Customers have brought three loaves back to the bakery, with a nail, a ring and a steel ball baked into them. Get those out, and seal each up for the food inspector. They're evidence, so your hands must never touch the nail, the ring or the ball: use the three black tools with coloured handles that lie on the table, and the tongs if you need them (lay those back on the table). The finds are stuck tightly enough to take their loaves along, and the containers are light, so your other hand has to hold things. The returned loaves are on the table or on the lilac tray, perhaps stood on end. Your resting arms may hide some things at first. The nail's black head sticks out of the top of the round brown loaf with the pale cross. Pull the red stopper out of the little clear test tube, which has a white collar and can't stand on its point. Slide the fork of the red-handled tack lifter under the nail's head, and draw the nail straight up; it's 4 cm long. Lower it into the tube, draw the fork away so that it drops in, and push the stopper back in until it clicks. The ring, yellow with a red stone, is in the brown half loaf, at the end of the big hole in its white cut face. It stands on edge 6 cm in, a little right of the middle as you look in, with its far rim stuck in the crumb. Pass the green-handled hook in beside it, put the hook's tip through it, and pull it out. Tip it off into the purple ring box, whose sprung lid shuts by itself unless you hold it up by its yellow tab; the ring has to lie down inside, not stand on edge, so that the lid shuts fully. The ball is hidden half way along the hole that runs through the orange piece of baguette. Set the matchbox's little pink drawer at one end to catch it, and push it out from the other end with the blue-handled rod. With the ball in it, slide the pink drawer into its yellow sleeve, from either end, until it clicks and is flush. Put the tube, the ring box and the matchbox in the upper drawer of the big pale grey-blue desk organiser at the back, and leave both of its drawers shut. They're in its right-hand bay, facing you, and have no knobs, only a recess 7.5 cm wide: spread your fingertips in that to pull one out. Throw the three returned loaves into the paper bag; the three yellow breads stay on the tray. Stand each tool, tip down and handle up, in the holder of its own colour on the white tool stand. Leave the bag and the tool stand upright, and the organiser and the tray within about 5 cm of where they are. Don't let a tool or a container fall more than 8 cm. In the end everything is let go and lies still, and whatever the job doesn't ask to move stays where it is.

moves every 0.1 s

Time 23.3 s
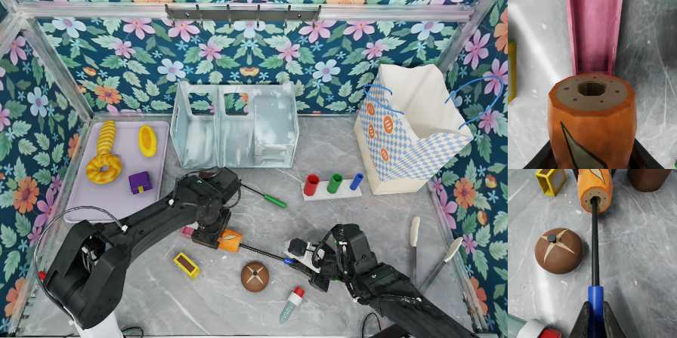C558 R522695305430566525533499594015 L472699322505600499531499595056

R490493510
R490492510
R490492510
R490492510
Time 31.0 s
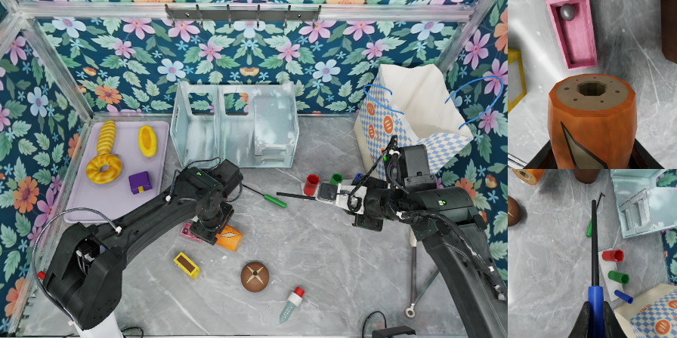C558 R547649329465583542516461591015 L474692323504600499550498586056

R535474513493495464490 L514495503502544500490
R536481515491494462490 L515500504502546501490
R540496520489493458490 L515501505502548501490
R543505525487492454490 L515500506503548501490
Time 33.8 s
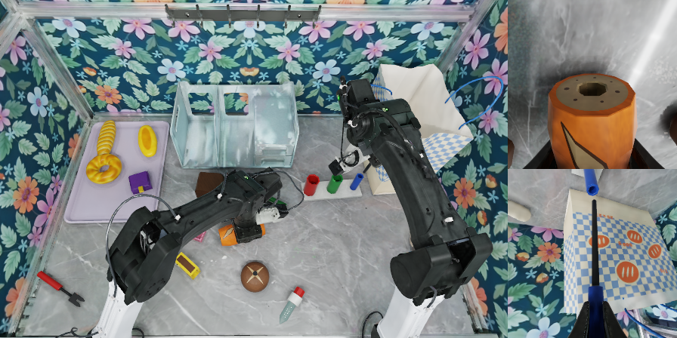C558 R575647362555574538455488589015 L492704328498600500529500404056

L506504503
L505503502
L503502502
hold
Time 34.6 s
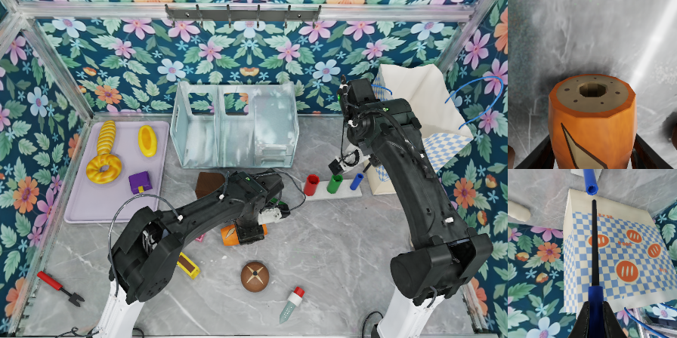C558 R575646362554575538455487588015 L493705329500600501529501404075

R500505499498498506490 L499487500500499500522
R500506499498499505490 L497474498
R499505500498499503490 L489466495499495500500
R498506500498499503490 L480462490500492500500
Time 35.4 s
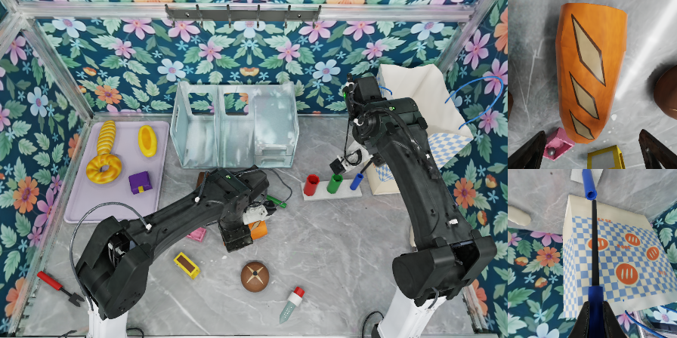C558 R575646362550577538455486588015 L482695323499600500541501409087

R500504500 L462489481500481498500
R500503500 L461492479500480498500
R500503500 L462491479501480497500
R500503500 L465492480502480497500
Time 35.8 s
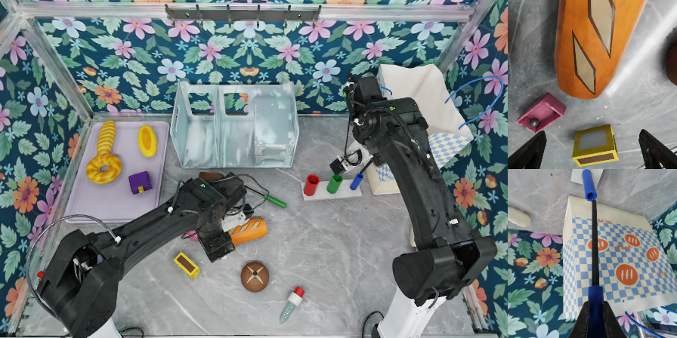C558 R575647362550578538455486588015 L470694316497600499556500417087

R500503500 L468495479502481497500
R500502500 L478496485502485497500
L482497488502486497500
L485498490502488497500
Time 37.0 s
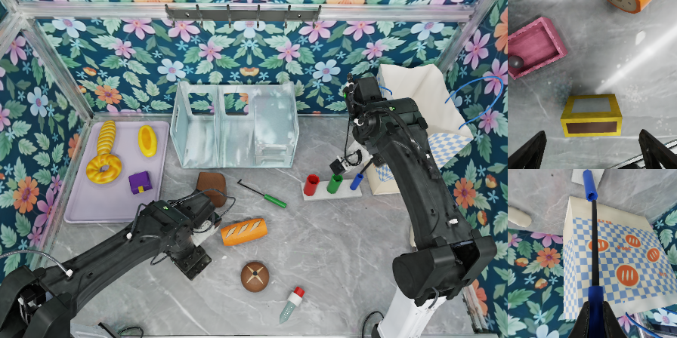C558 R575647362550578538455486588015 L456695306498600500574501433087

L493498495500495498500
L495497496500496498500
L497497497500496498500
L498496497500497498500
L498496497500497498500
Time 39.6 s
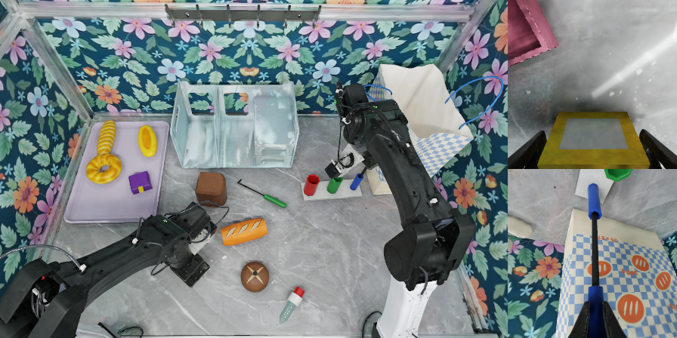C558 R575659366551581529455496589015 L454707304500600500578500437087

R500508504498499502490
R501508504498499502490
R500509505
R500510504
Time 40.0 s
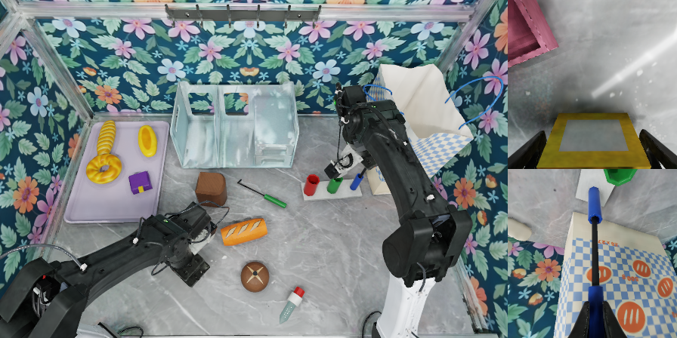C558 R575662367551582527455498589015 L454707304500600500578500437087

R500509503498499501490
R500509502
R500512502
R500513501
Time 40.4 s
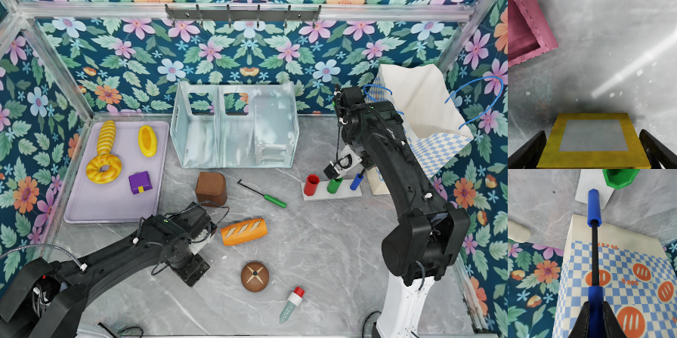C558 R575663367551582527455499589015 L454707304500600500578500437087

R500510501
R500506501
R500503501
R500504500
R500503500
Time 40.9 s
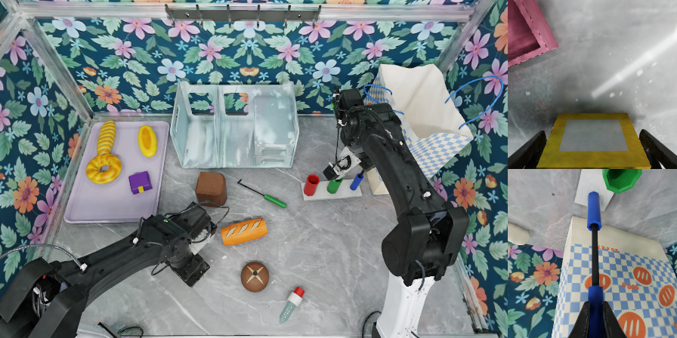C558 R575665367551582527455499589015 L454707304500600500578500437087

R501503500
hold
hold
hold
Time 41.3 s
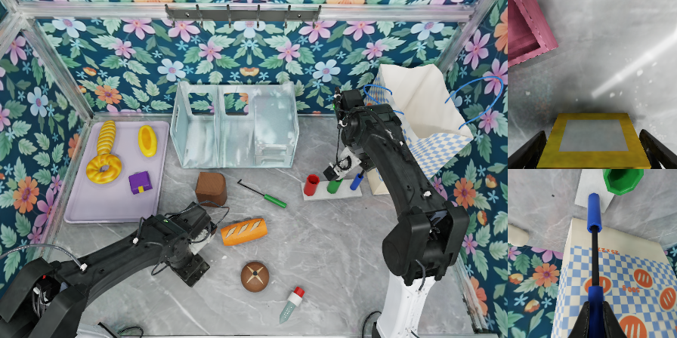C558 R575666367550582526455499589015 L454707304500600500578500437087

hold
hold
R500499499500500500540 L500500500500500500465
R500499499500500500540 L500500500500500500465
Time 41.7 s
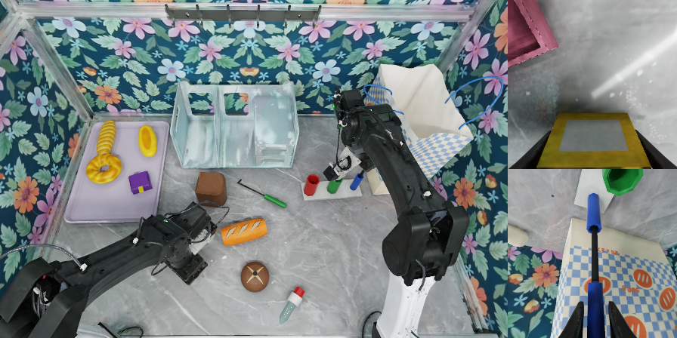C558 R575666368550582527455499589039 L454707304500600500578500437067

R500499499500500500540 L500500500500500500481
R500499499500500500527 L500500500500500500490
R500499499500500500521 L500500500500500500490
R500499499500500500508 L500500500500500500490
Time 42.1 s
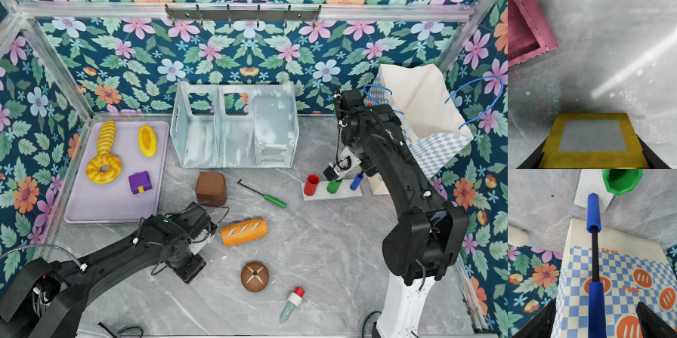C558 R575666368550582527455499589079 L454707304500600500578500437063

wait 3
L501490500503499499490
L502480500505497498490
R493487496 L505475501511493496490
R487476493 L508473502517489493490
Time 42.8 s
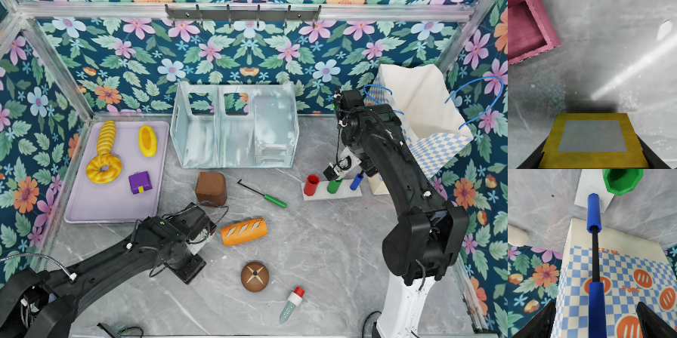C558 R575665367550582527455499589079 L455703303503600505579501439063

R479469490500501501500 L510480503524484492490
R472471487 L509489504528480491490
R464491480495502504500 L511493508531477489490
R458510476492503505500 L513491515534475487490
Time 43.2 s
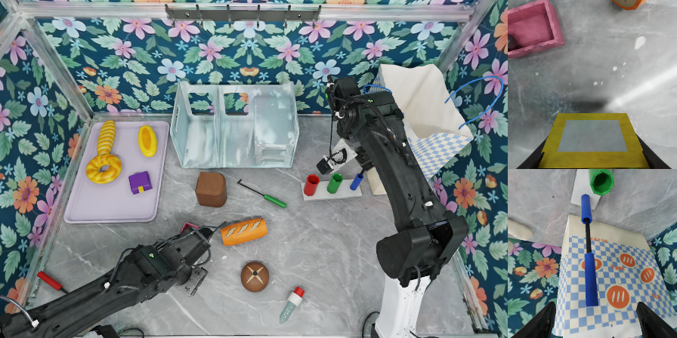C558 R567654364547583531454494588079 L457701300507596528586508450063

R450527473490505508500 L514488520534474486490
R442535472491506511500 L514486521534475486490
R437541470491507514500 L512485521531476486490
R436545469490507515500 L510484520530477486490
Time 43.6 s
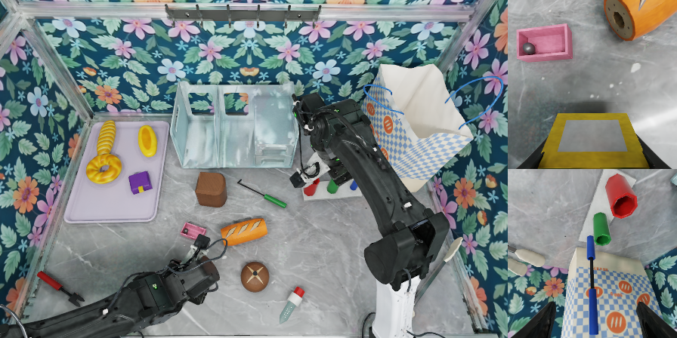C558 R549662355540589523455497589079 L461701300507585552594512467063

R435542469491508515500 L509483520528479486490
R434540471493509516500 L508484518527480487490
R432540472494509516500 L506486516525481488490
R432542472493509516500 L505486514524482488490
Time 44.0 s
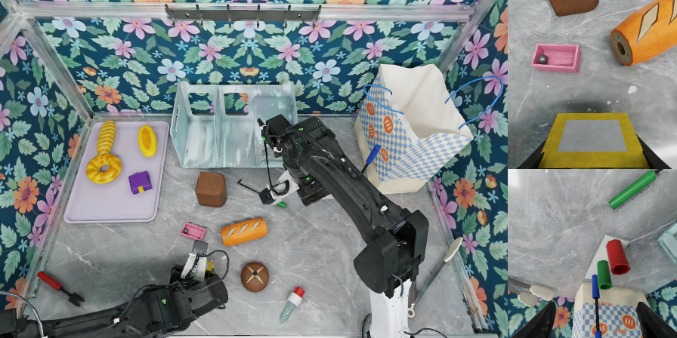C558 R530671345528595516459497591079 L464700302505572569598511482063

R431542473493509516500 L505487513524483488490
R430544473492509516500 L504489512523484488490
R430545472492509516500 L503493511521486489490
R430544471491508516500 L502495510520487490490
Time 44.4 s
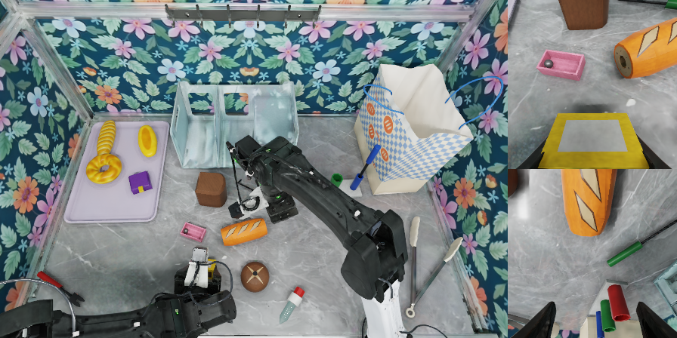C558 R514680338517598511463496593079 L465701303501562578599508492063

R429543471492508517500 L502496509517489491490
R428542471492508517500 L502498508515491491490
R448533479493507512500 L500498508512493492490
R468522488494506508500 L499500507510495494490
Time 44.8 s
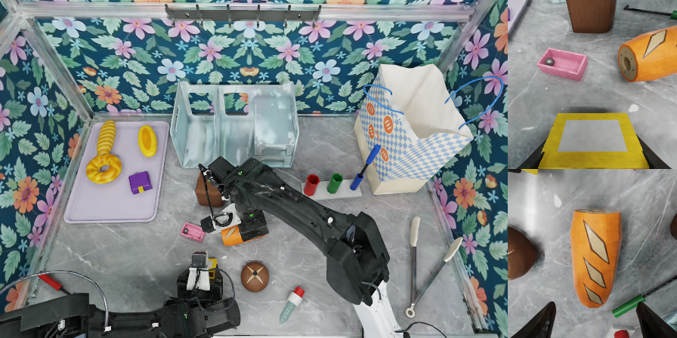C558 R494690328502600505467496594079 L466705304498555584600504500063

R485514495496505504500 L500499506508496495490
R493510498496504502500 L500499505507497495490
R494510497496503501500 L500496505507497496490
R495510497496503501500 L499496504506497497490
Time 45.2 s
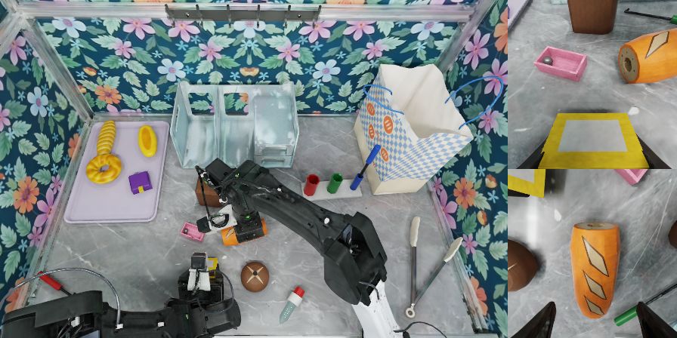C558 R492692328500600503470497595079 L466706304498552585600501501063

R496509498497502501500 L498496503505498498490
R497505499 L498496502504498499490
R498502500 L498496502504498499490
L497496502504498499490
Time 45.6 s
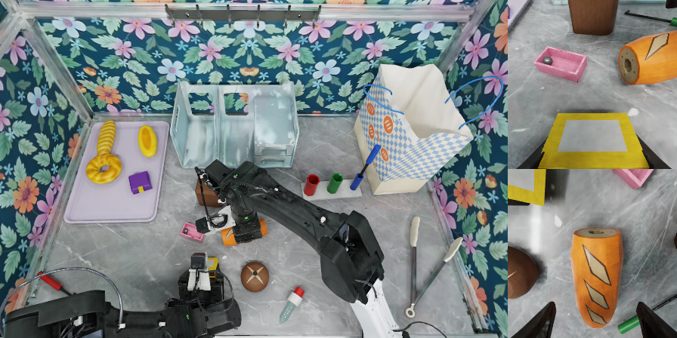C558 R491693327499600501471499596079 L466706305498552586600500502063

L498495502504499500490
L498496502503499500490
L499496502
L500497501
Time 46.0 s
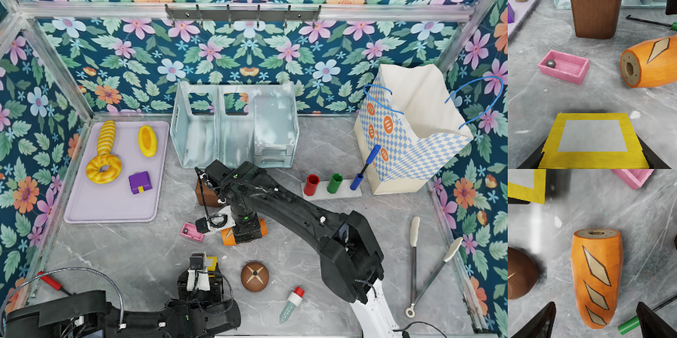C558 R491694327499600501471499596079 L466705305497550587600501503063

L500498501
hold
hold
hold
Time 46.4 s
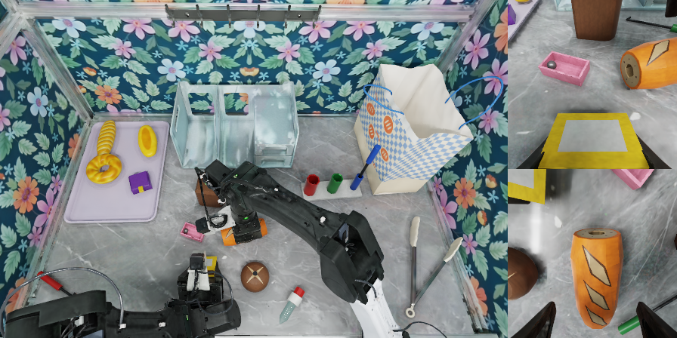C558 R491694327499600501471499596079 L466705305497549587600500503063

R501509501 L500499500500500499519
R501517502 L500499500500500499519
R502524502 L500490490500500499514
R501527502500499500500 L500481480
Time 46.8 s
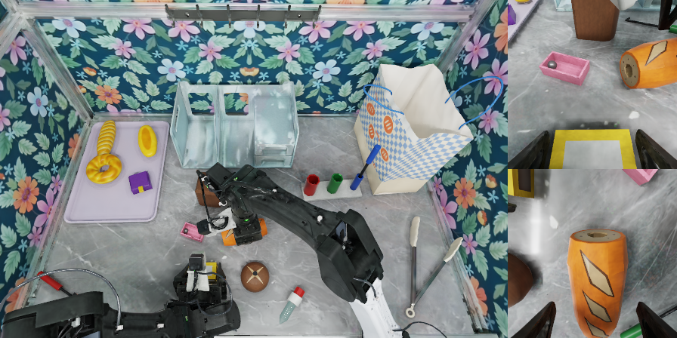C558 R491698327500600500472500596079 L466704304499549587600499502080

R499526502 L499474477500503500500
R498524502 L496472481500505500500
R497516502 L487477490500511503500
R498508502 L485481496500518504500
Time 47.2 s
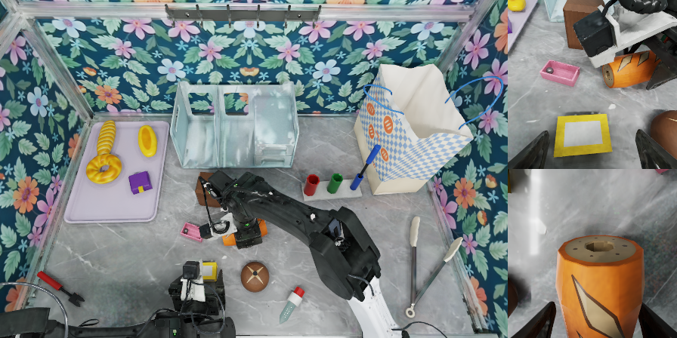C558 R491705328499600500472499596079 L466694298509547588600493494080

R498503502 L485489500500525507500
L494494501498531508500
L503498500498534508500
L510500498498536508500
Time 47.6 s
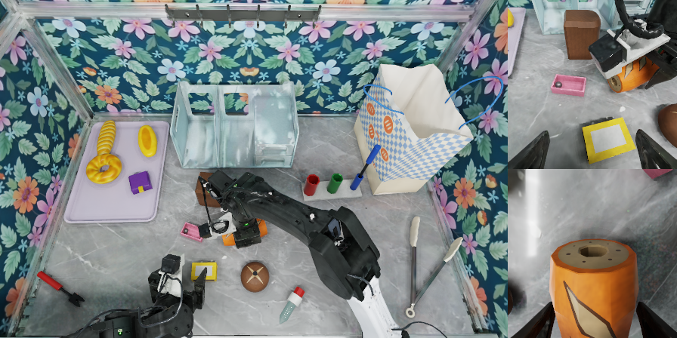C558 R490705328498600501472498596079 L458689301525546585597493475080

R502501499 L514502495498535507500
R502500499 L516504493498533507500
L517502490499532504500
L516502490499530503500
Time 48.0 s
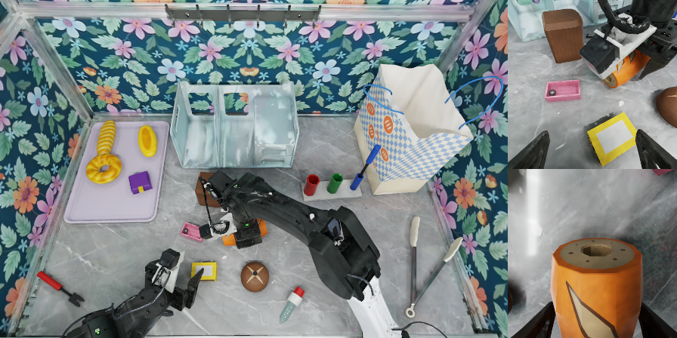C558 R491706328499600501471499596079 L457690302539547579590498456080

L514501489499528502500
L515501489499526501500
L515500488499526499500
L514499489500525499500
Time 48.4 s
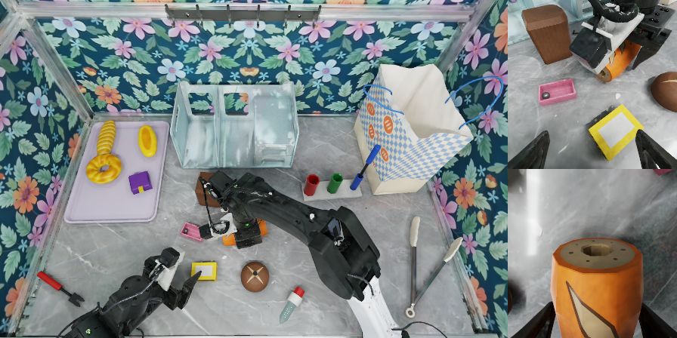C558 R491706328499600501471499596079 L456691302549550571583500444080

L513497489501525498500
L514494489502525497500
L514493489502525496500
L514493489502526496500
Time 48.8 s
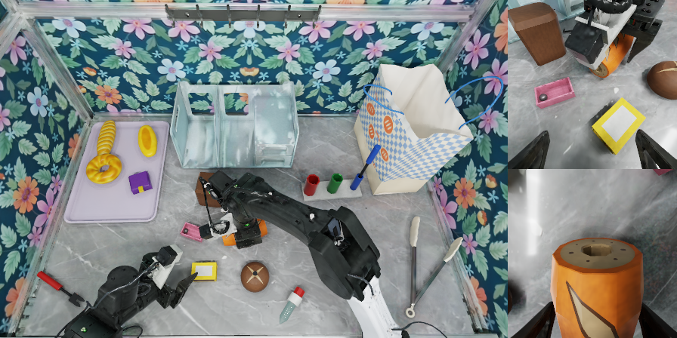C558 R491706328499600501471499596079 L455692302556551565575500434080

L514493490502527496500
L514490491503528495500
L515485493506530494500
L515478496509532492500
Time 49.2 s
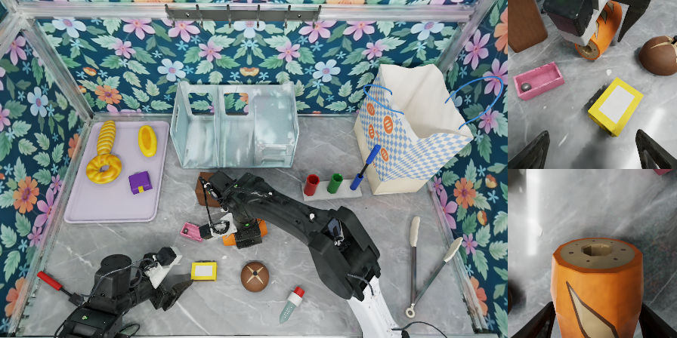C558 R491706328499600501471499596079 L453698300564558551565495424080

L515474499511533491500
L514473500513534490500
L513475499513532490500
L512477497512529490500
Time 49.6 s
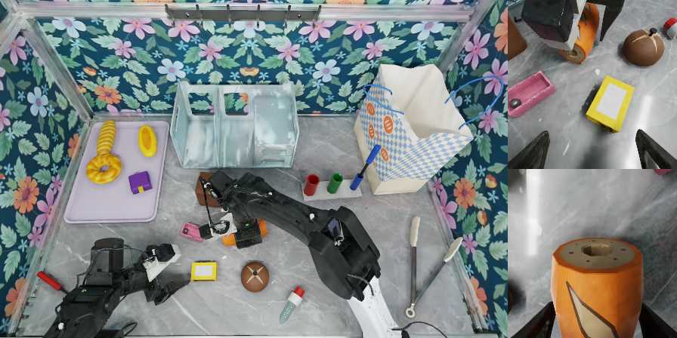C558 R491706328499600501471499596079 L453697301575556536546495411080

L511482495510526491500
L509485495509523491500
L508488495507521491500
L507488496506519490500
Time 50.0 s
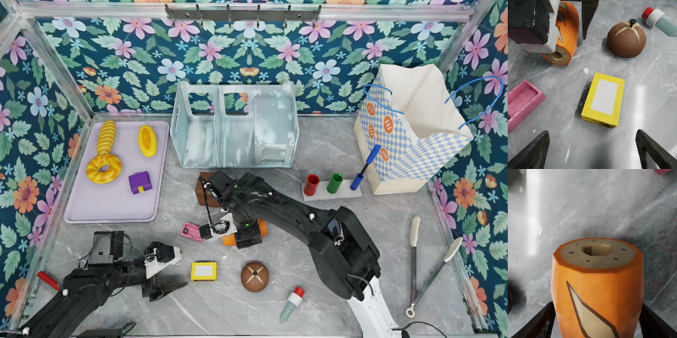C558 R491706328499600501471499596079 L453699301580556523529497404080

L507488496505517490500
L506488497504515489500
L506489496504514489500
L506490497503513489500
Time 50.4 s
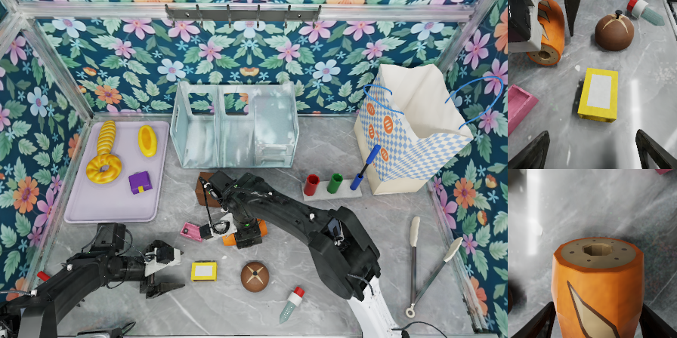C558 R491706328499600501471499596079 L452700301582556514518498402080

L506490497502512489500
L506490498502510489500
L506490499502509489500
L506489498501508488500
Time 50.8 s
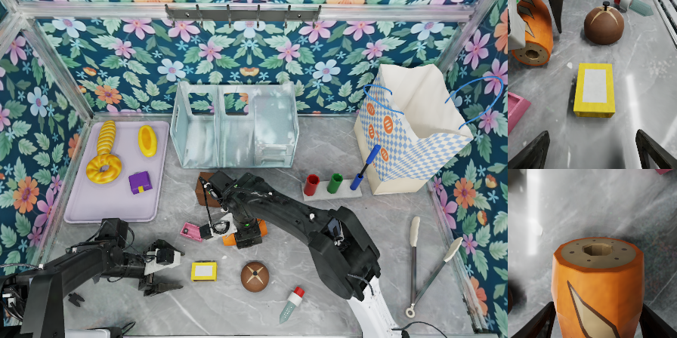C558 R491706328499600501471499596079 L452703300583556505506500400080

L506488499500505488500
L506486500500502488500
L507484500500501489500
L508484500499500489500
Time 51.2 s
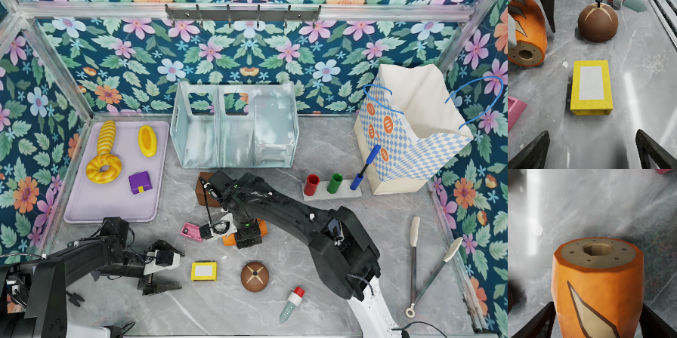C558 R491706328499600501471499596079 L451703300583556502502501400080

L508484501498499489500
L508484501498499489500
L507485501498499489500
L506487501499499491500
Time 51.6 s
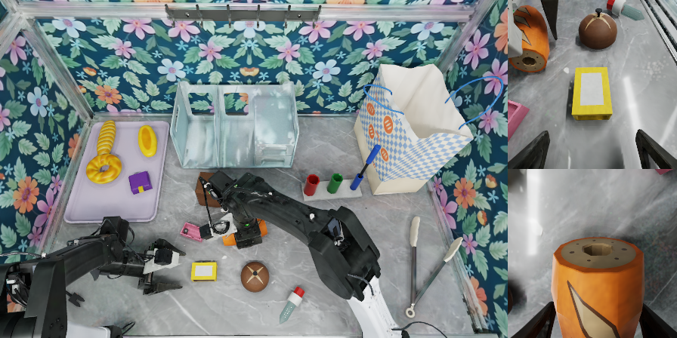C558 R491706328499600501471499596079 L452701300585552502502500400080

L505491500499499493500
L504493500500499495500
L502496500500500497500
L501498500
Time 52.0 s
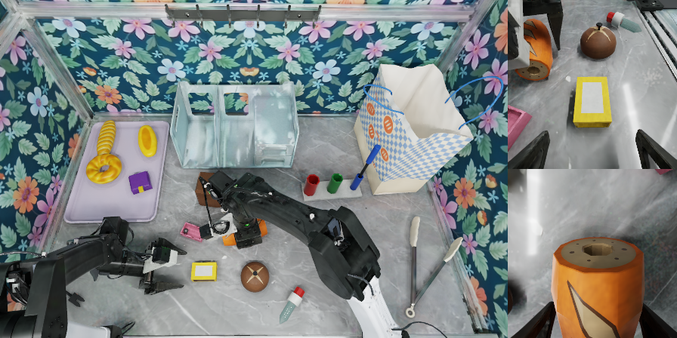C558 R491706328499600501471499596079 L453699300588547502502500400080

hold
hold
hold
hold
R499500500500500500465 L504506501500500500484
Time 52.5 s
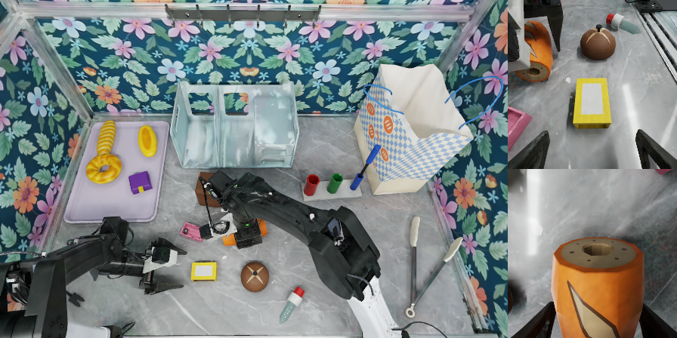C558 R491706328499600501471499596079 L453699300588547502502500400080

R499500500500500500465 L509511501500500500484
R502485501500501502481 L513515501500500500491
R504470502500503503489 L516516499
R512456506502508509489 L515515501
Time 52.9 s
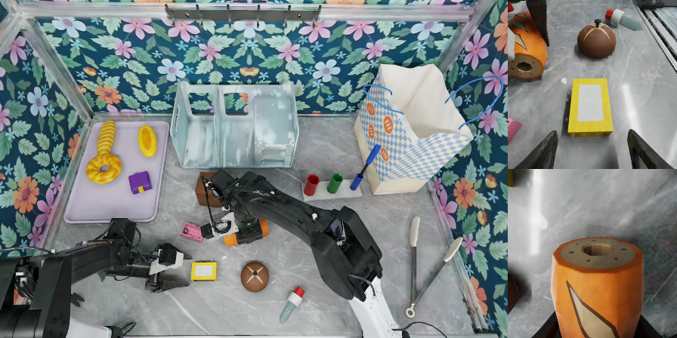C558 R493703328499600500472500596056 L457703300588547501501500400065

R517446511503513515489 L514514504
R523445515505518519490 L514514505
R526451517506520520490 L514514505
R526460518506520519490 L510510505
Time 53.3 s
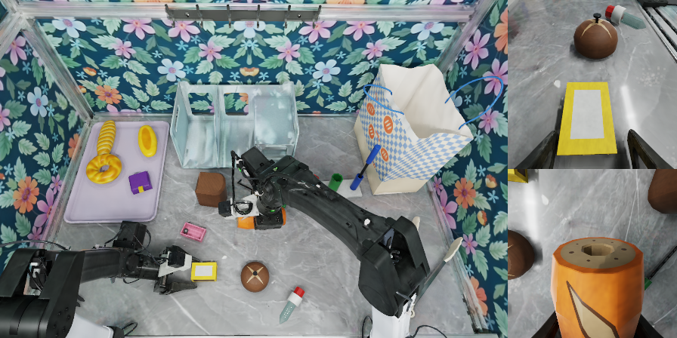C558 R504685332484598506491492599056 L461707299589546500501498400065

R524464521507519519490 L505506506502498501500
R524464525509519518490 L502503506503498501500
R525463527511519518490 L501503503
R526462529513519518490 L501503501
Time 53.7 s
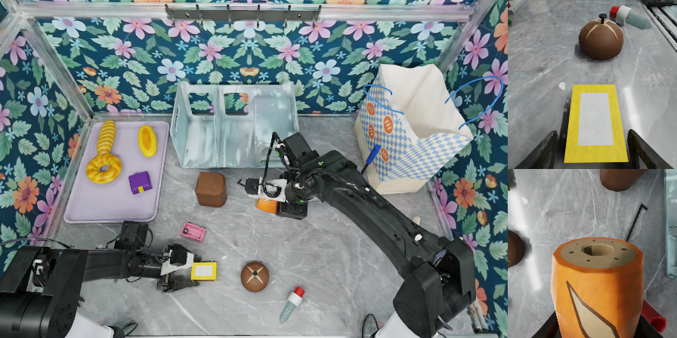C558 R516674337472594518514485598056 L462707301589546502502500400065

R527461531514519517490 L500504499
R528460533514519517490 L500503499
R529459534515519516490 L500503500
R530460535515519516490 L500502501
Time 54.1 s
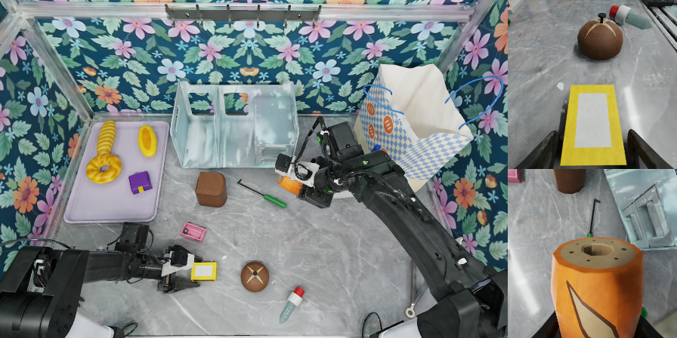C558 R529663344466587535537478590056 L462707301589546502503500400065

R531459535516519516490 L499502501
R531457536517519516490 L499501501
R532456537517519515490
R532454537518519515490
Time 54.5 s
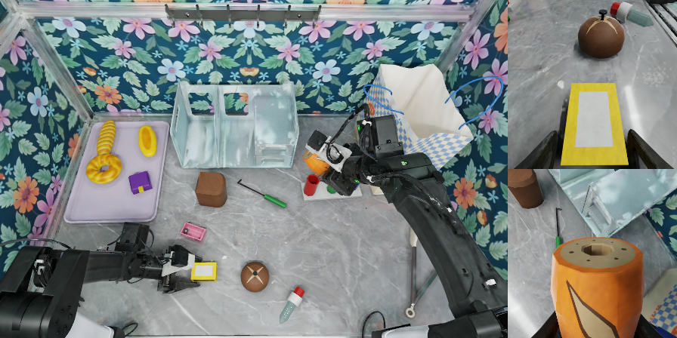C558 R543654352467579552559475577056 L462708301588547503503500400065

R533452538518519515490
R534448539519519514490
R535444540521519514490
R536439541522519513490
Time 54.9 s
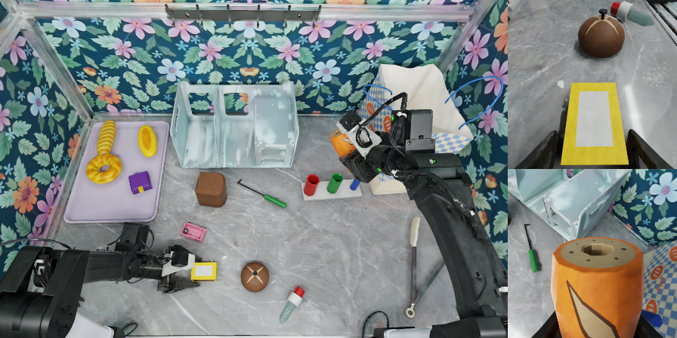C558 R556646359472571565577476559056 L462708301588547503503500400065

R537437542523519513490
R538436541523519513490
R538438541523519512490
R539442541522519512490
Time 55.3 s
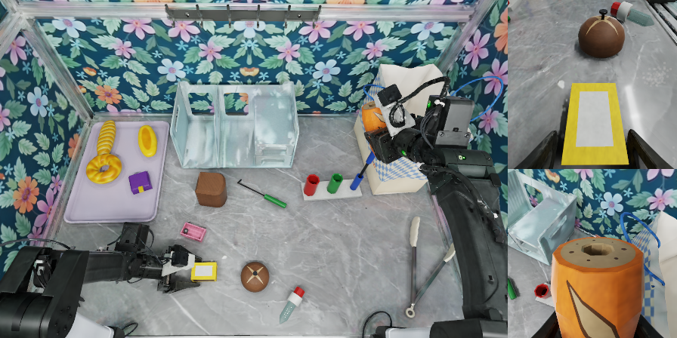C558 R569633366481558579590478538056 L462708301588547503503500400065

R541446542521519511490
R545450544521520511490
R548451544521521510490
R550453546522522510490
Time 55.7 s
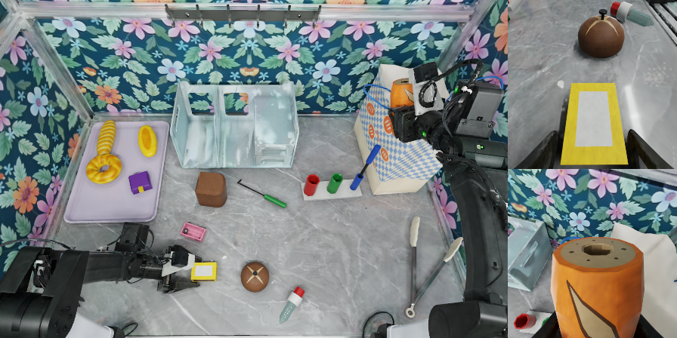C558 R582624375492548587597485517056 L462708301588547503503500400065

R551454548523523509490
R550462550524523508490
R549469551525522507490
R543476548524520506490
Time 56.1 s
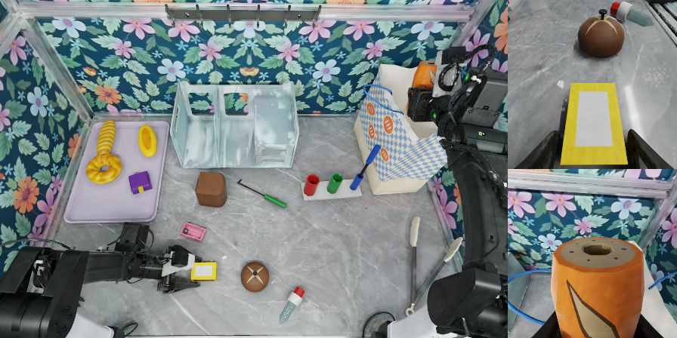C558 R595623387506539592600493496056 L462708301588547503503500400065

R539478545524518504490
R532477539523514502490
R527476534522512500490
R523477528520510499490
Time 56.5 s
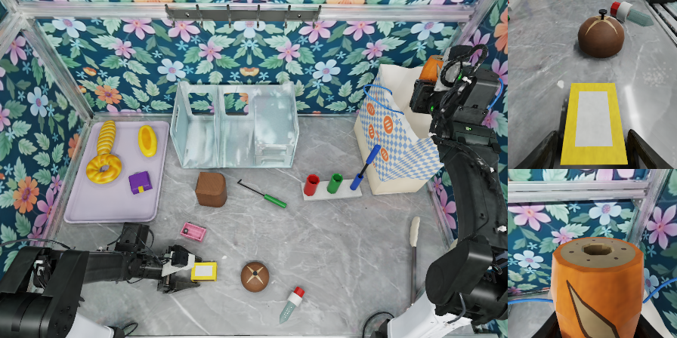C558 R602626395516532593599498484056 L462708301588547503503500400065

R520479525518509499490
R516479520516506499490
R513479516514505499490
R510478513512504498490
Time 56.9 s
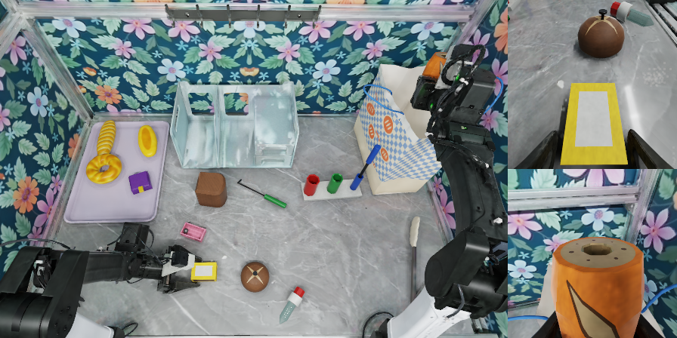C558 R605626398520528594598499480056 L462708301588547503503500400065

R508478511512503498490
R507479511511503498490
R507479511511503498490
R506480510511503498490
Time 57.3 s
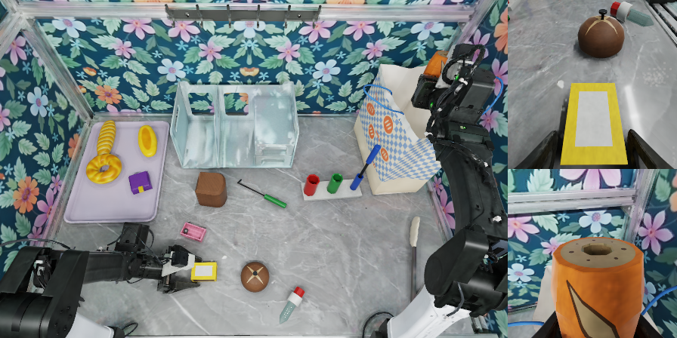C558 R606626400521526594598499478056 L462708301588547503503500400065

R505479508510502498490
R502479505509501498490
R500481503507500498490
R500488501505500499490
